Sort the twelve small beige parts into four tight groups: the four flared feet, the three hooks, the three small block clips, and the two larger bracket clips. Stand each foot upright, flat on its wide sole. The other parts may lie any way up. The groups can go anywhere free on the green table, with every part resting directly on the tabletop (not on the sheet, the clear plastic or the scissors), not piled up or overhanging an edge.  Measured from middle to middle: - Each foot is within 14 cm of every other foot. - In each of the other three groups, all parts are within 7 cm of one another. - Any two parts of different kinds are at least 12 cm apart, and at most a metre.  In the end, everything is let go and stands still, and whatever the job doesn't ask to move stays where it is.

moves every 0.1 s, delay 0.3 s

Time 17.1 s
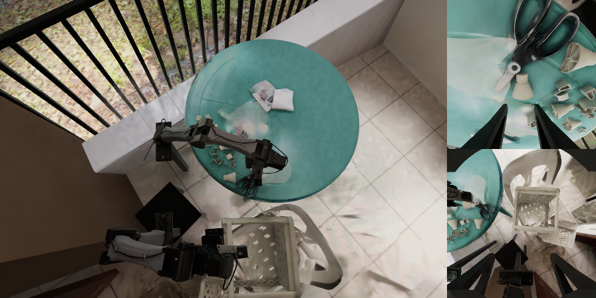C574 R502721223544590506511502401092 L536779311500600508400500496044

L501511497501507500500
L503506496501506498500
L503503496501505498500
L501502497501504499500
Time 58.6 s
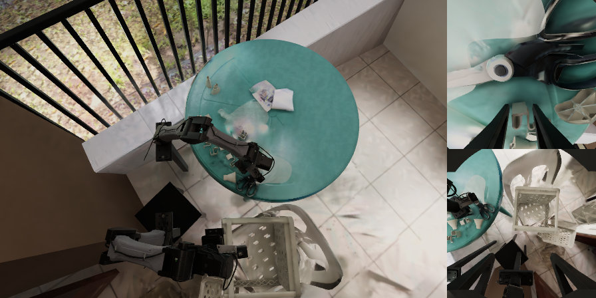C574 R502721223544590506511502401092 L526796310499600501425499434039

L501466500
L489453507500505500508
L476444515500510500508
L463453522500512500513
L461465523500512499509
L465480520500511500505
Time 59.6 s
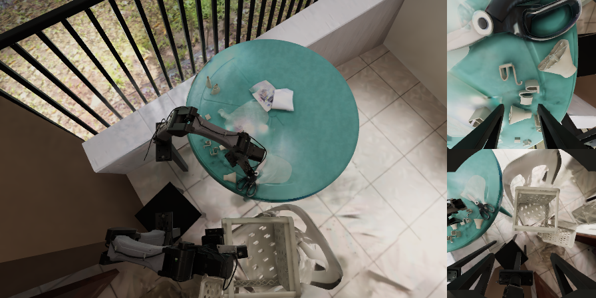C574 R502721223544590506511502401092 L513784317496600502418497443055

L497490504498504494500
L498490504499503494500
L499490504499503494500
L499490503499503495500
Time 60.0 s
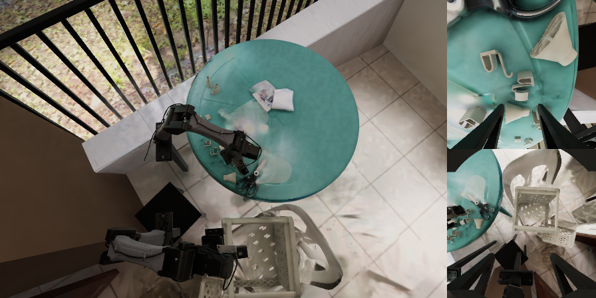C574 R502721223544590506511502401092 L508786320494600502415496447055

L498490504499503495500
L500489503499502495500
L501487502499502495500
L504485501499501495500
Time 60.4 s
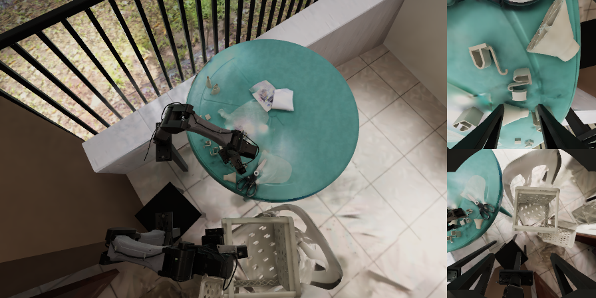C574 R502721223544590506511502401092 L507788321495600502414496449055

L503485501499501495500
L503485501499501495500
L503485501499501495500
L502487501499501496500
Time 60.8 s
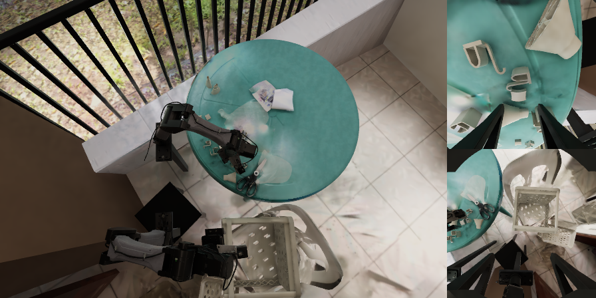C574 R502721223544590506511502401092 L506788321495600502414496450055

L501493501
hold
L499502500
L499502500
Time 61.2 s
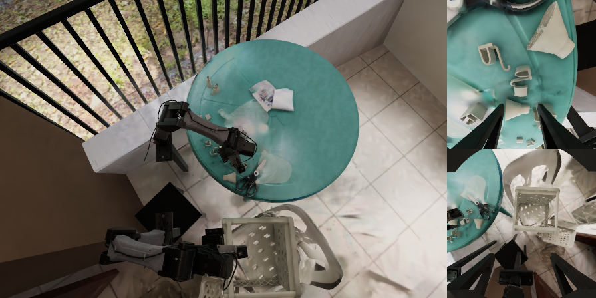C574 R502721223544590506511502401092 L507784321499600501413500451055

L499502500
L499502500
L499502500
L499502500
L499502500
L499502500
L499502500
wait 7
L499509501500499500500
L499517502500498500500
L500516501
L505515500
L508515499500498498500
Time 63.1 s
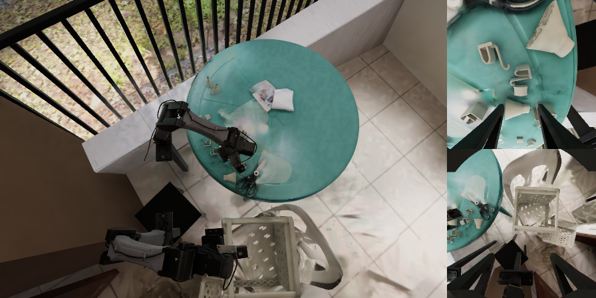C574 R502721223544590506511502401092 L506785322499600501413499451055

L507514500
L506514500
L505512500
L505511499499498498500
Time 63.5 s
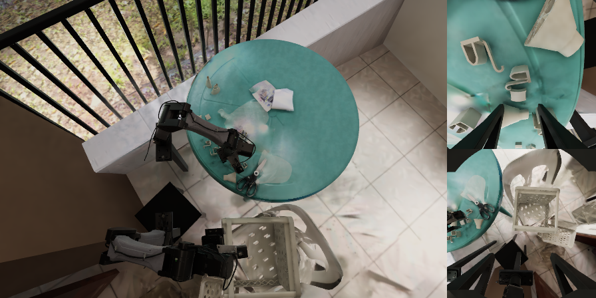C574 R502721223544590506511502401092 L505790322498600501413499451055

L505509499499498498500
L505510499
L505510499
L505509499
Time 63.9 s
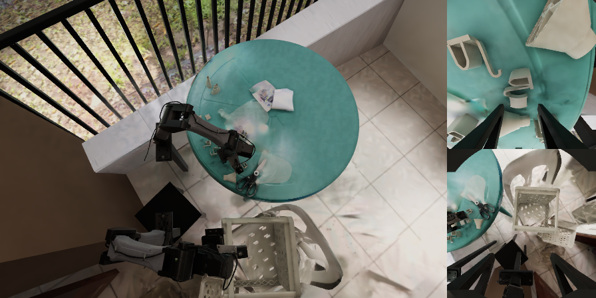C574 R502721223544590506511502401092 L505793322498600501413499451055

L504507500
L504504499
L504503500
L504503500
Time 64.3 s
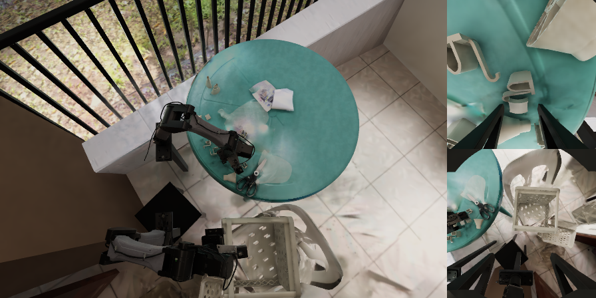C574 R502721223544590506511502401092 L506795322499600501413499451055

L504503500
L503502500
L502501500
hold
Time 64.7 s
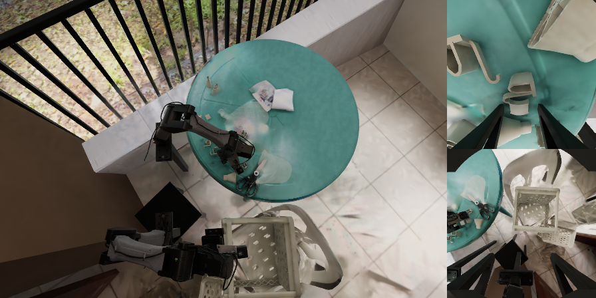C574 R502721223544590506511502401092 L506795322499600501413500451055

hold
hold
hold
L500500499500500500460
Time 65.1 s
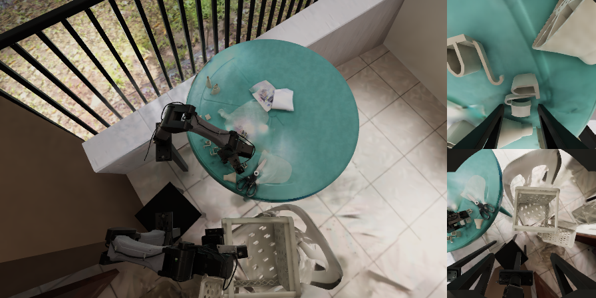C574 R502721223544590506511502401092 L507796322500600501414500450055

L500500499500500500460
L500500499500500500464
L500500499500500500474
L500500499500500500474
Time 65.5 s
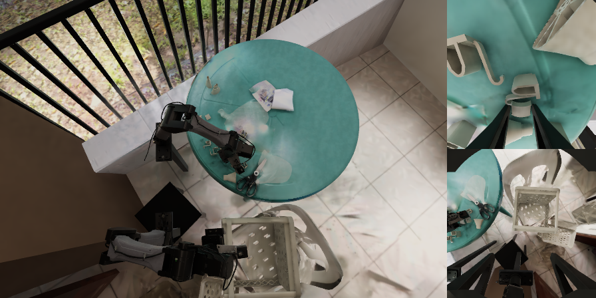C574 R502721223544590506511502401092 L507796322500600501414500449032

L500500499500500500474
L500486499
L500472499
L494456510
L489443521
L480449533
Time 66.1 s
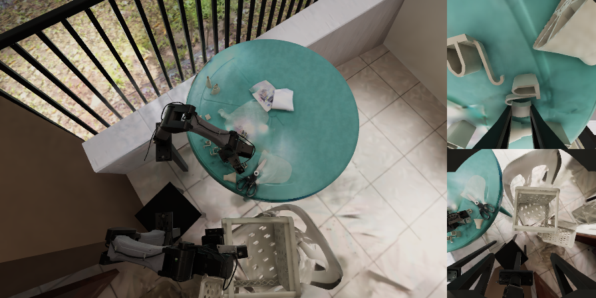C574 R502721223544590506511502401092 L506796322499600501414500449028

L477460539
L472475540500504501490
L473488527500505503490
L474491526500506503490
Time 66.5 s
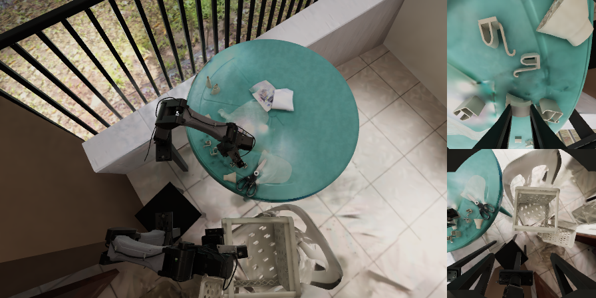C574 R502721223544590506511502401092 L505785329501600501416501446028

L475491528500506500490
L473490536500505499490
L480488526500505498490
L484489525500506498490
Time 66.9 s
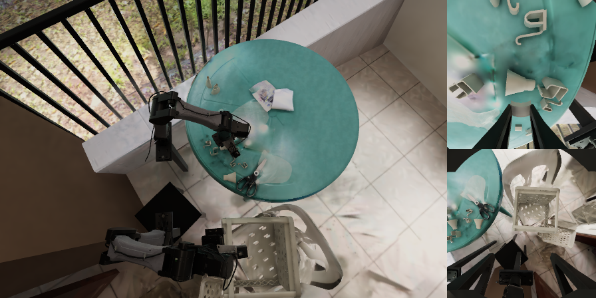C574 R502721223544590506511502401092 L499783339498600501416499445028

L482491527500506498490
L476492536500506498490
L483491527500505497490
L485491525500507497490
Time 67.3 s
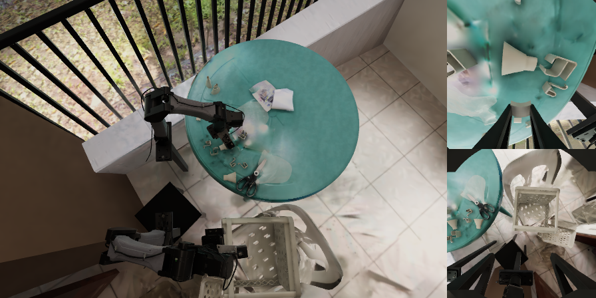C574 R502721223544590506511502401092 L492783349497600501416498445028

L484492527500507497490
L479493535500506497490
L485492526501505497490
L486492524501507496490
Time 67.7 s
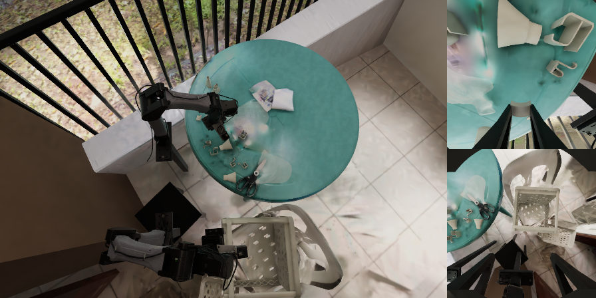C574 R502721223544590506511502401092 L486783359496600500417497445028

L485493527501508496490
L479493535501507497490
L485492526501506497490
L487497524501508497490
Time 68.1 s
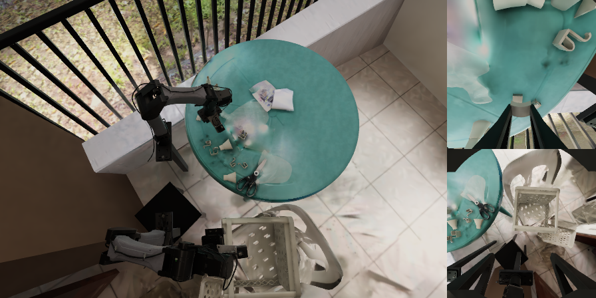C574 R502721223544590506511502401092 L481783369496600499417496444028

L486502526501508497490
L483505530501506497490
L486505523501506498490
L493512512500507499490
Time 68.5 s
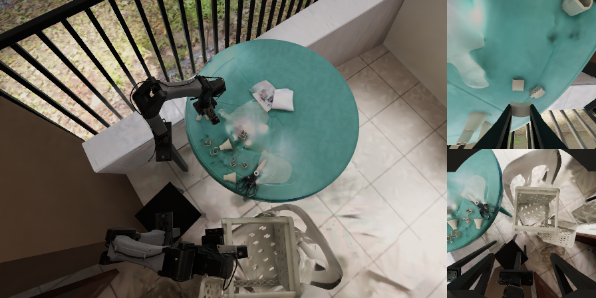C574 R502721223544590506511502401092 L475783379497600499417497445028

L497517505500507500490
L496520503500506500490
L497517503500504499490
L499512504501504499490
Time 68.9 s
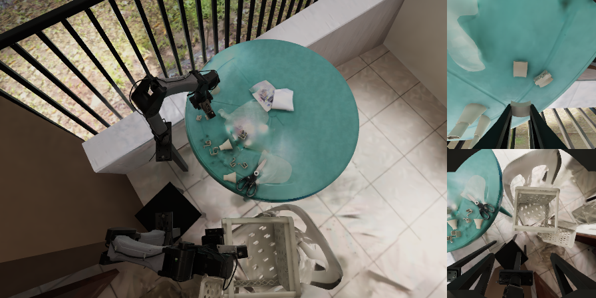C574 R502721223544590506511502401092 L471786386499600500416499445028

L500508504501503499490
L500507502500503499490
L498508501
L498509499
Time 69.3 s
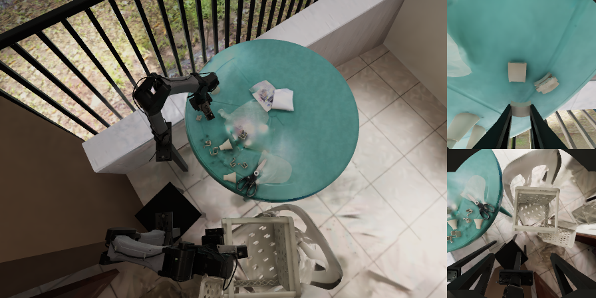C574 R502721223544590506511502401092 L470792387498600500415499447028

L498509499500503500490
L499507499500503500490
L499504499500503500490
L499502499500503500490
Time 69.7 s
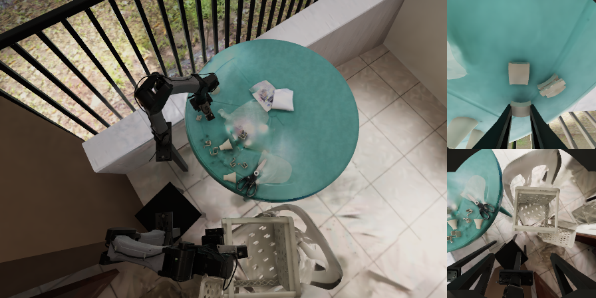C574 R502721223544590506511502401092 L470794388499600500415499447028

L498501498500503500490
L497501497499503500490
L497500497499503501490
L497500498499503500490
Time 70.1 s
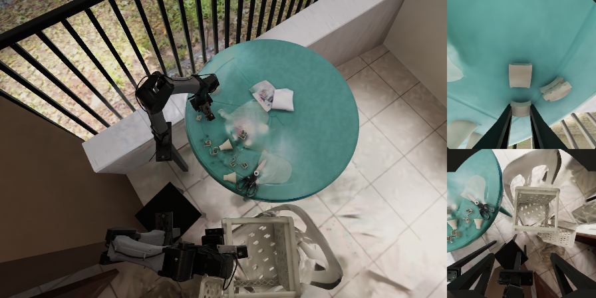C574 R502721223544590506511502401092 L471795388499600501415500447028

L498500498
L498500498
L498499498
L498499498
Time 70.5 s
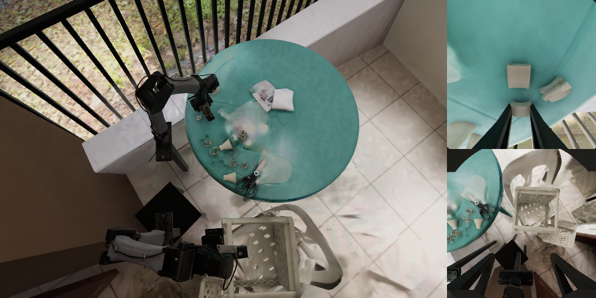C574 R502721223544590506511502401092 L470796388499600501415500448028

L498499498
L498500498500500500517
L498499498500500500517
L498499498500499501515
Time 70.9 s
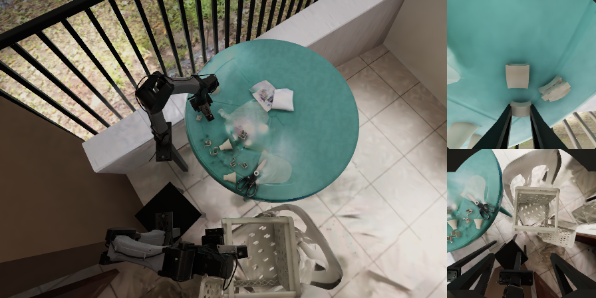C574 R502721223544590506511502401092 L470796388499600501414500449028

L502499501
L502499501
L502498501
L502483501
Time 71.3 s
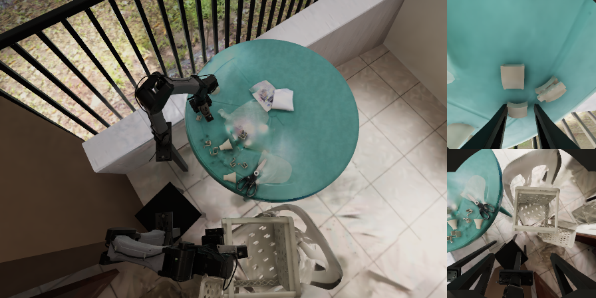C574 R502721223544590506511502401092 L469796387499600500414499449043

L502467501500500500500
L504449492500506500500
L507437484501511499500
L506449468500514500500
L504467455499516502500
L502481452498514503500
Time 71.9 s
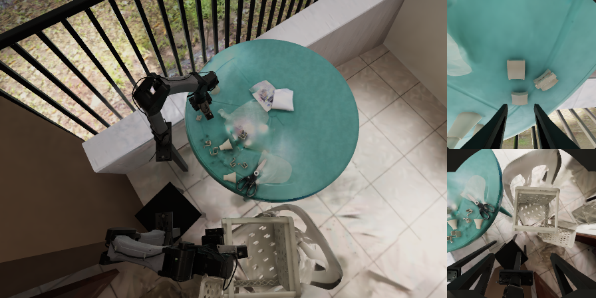C574 R502721223544590506511502401092 L470788388500600501413500450043

L502488453498512503507
L501493454499510503507
L502495454499509502500
L503496455499509502500
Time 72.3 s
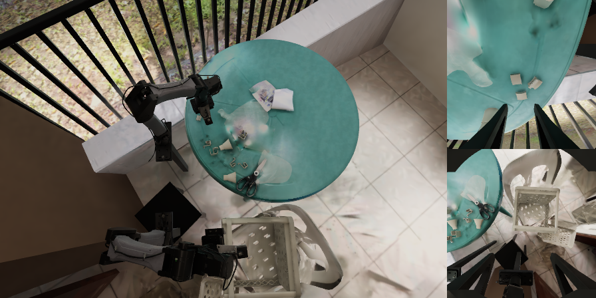C574 R502721223544590506511502401092 L474777376501600502406502466045

L504496455500508501500
L504496457500508501500
L503498458500507500506
L503499463500506500506
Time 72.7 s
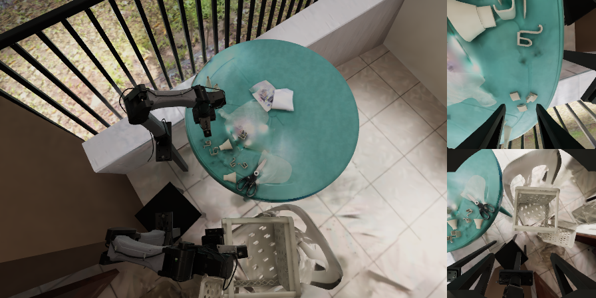C574 R502721223544590506511502401092 L477776361500600501402500480050

L502501468500505500500
L503501474500503500500
L503501481500502500500
L503505487
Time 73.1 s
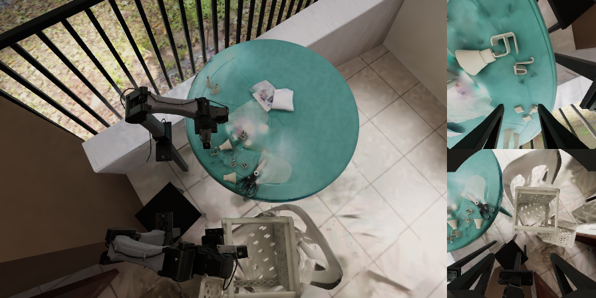C574 R502721223544590506511502401092 L479777348499600501400499492056

L503509491500500499500
L504511493
L505512494500501499500
L508511494
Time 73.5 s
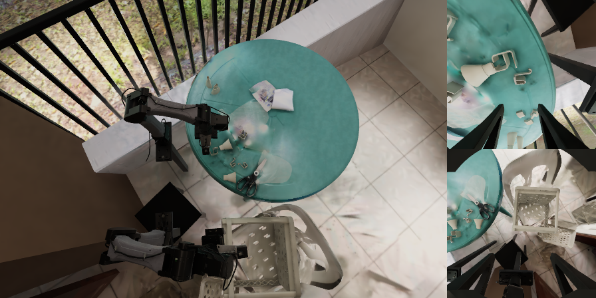C574 R502721223544590506511502401092 L479777342499600501400499496056

L507511494500502498500
L507511493
L507509494
L507506495
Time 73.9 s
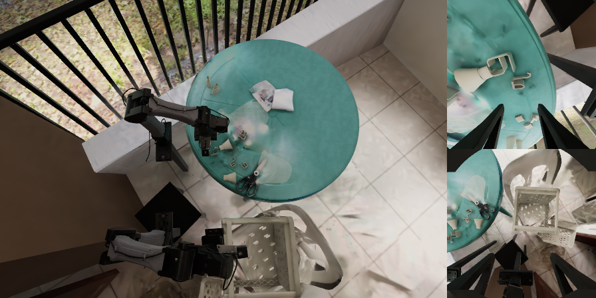C574 R502721223544590506511502401092 L478780341498600501400498497056

L507504496
L506503497
L505503497
L505503497
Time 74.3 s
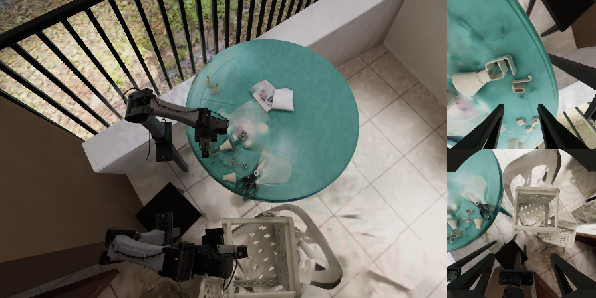C574 R502721223544590506511502401092 L478782341499600501400499498056

L504502497
L503501498
L502500499
hold
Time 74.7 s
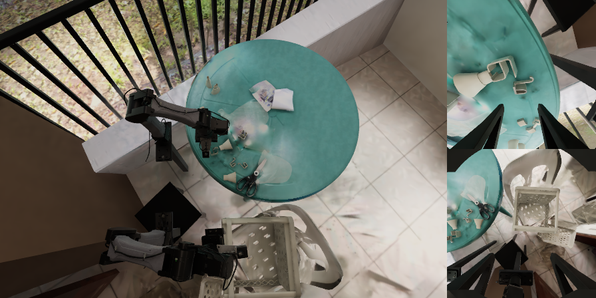C574 R502721223544590506511502401092 L479783340499600501400499498056

hold
hold
L500508500500496500500
L499515501500491500500
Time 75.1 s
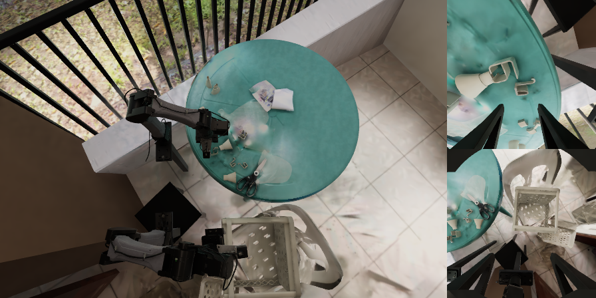C574 R502721223544590506511502401092 L480783340500600501400500498056

L499515501500492501500
L500515500500493500500
L503513500500494499500
L501512500500495499500
L501511500500497499500
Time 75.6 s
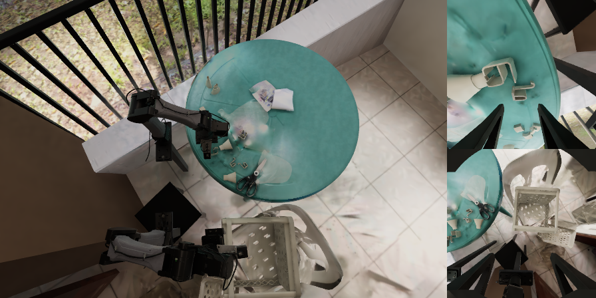C574 R502721223544590506511502401092 L479787340498600501400498492056

L502509500
L502510500
L501508500
L500508500
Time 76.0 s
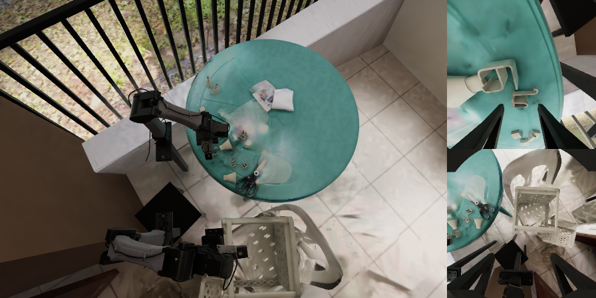C574 R502721223544590506511502401092 L479790340499600501401499488056

L500508500
L500506500
L500504500
hold
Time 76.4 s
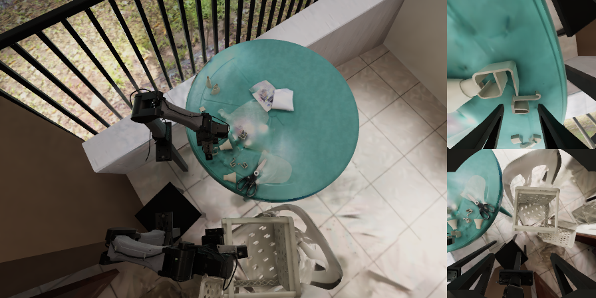C574 R502721223544590506511502401092 L479793340499600501401499487056

hold
hold
hold
hold
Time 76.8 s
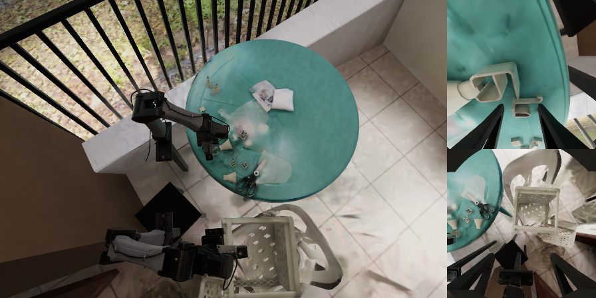C574 R502721223544590506511502401092 L480794340500600501401500487056

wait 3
L500500500500500500460
L500500500500500500460
L500500501500500500464
L500500500500500500476
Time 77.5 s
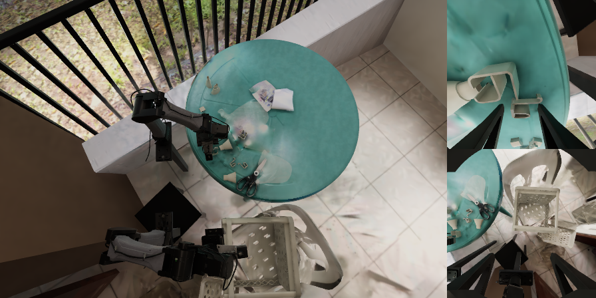C574 R502721223544590506511502401092 L479794340499600501401500487046

L500500500500500500476
L500500500500500500476
L500488500
L500475500
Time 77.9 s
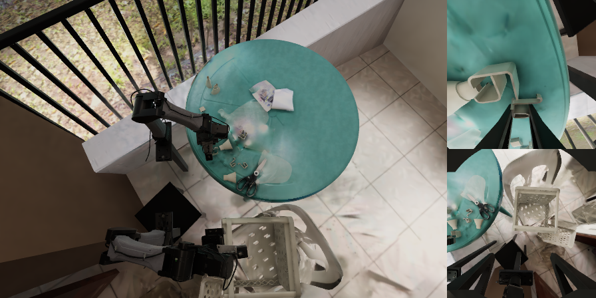C574 R502721223544590506511502401092 L479794340499600501401500487025

L508460498500506500490
L517445495500512499490
L528453490500517499490
L529467487500520501490
L523484488501519504490
L525494488501519505490
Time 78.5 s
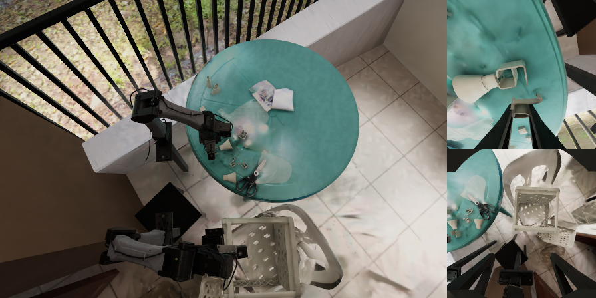C574 R502721223544590506511502401092 L485785339502600501400502491025

L530495487501519504490
L532494488500519502490
L534495487500519501490
L533496487501520502490
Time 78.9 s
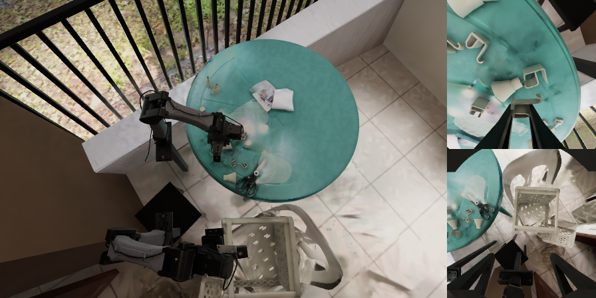C574 R502721223544590506511502401092 L496780335501600501400501508025

L532496487501519502490
L531502487501520502490
L528507489501520503490
L526509490501519503490
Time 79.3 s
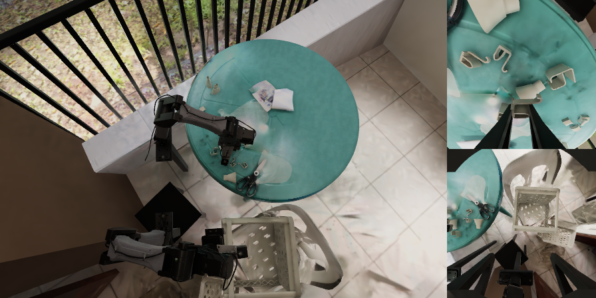C574 R502721223544590506511502401092 L509781330502600501403501525025

L515505494501515503490
L506507497501511502490
L501509499501509502490
L502513499500507502490
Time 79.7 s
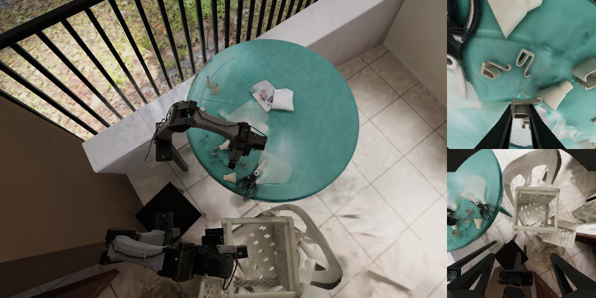C574 R502721223544590506511502401092 L519785326501600501408501540025

L503516499500506501490
L504514499500506500490
L503510499500505500490
L502509499500504500490
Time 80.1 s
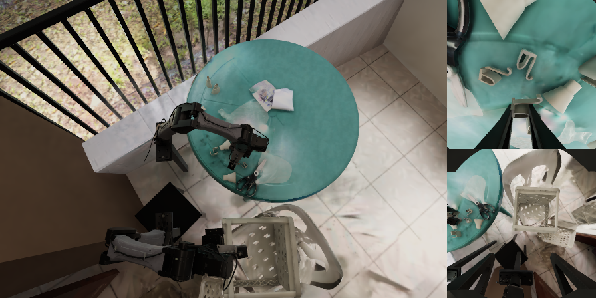C574 R502721223544590506511502401092 L520788326499600501411499546025

L500510500500503501490
L499512500500503501490
L499513500500503501490
L500510500500503501490
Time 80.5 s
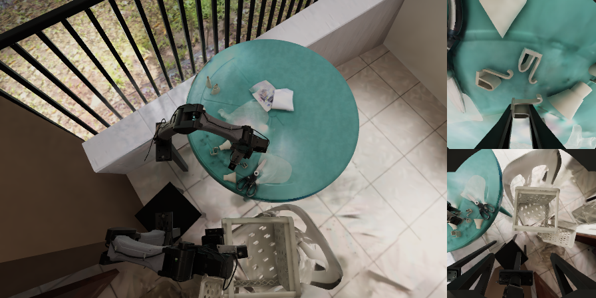C574 R502721223544590506511502401092 L521791325500600501412500547025

L500507500
L500504500
L500503500
L499503500
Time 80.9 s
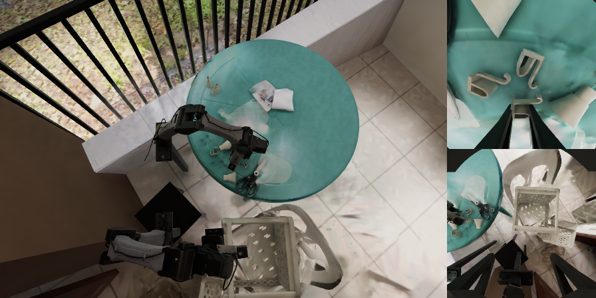C574 R502721223544590506511502401092 L521793325500600501412499548025

L499503500
L499502500
hold
hold
